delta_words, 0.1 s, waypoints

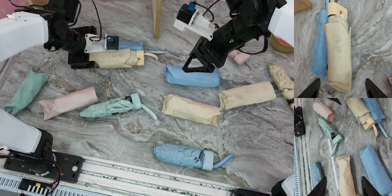R 112 514 380, -59 81 4, 41 25 88, 54. L -149 618 481, 36 87 33, -1 36 -93, 69. Camera 706, 1 88 47, 100 -1 0

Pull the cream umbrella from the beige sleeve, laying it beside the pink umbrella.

R near 1 tipnear 1 close 1 L right 0 tipaway 0 open 1
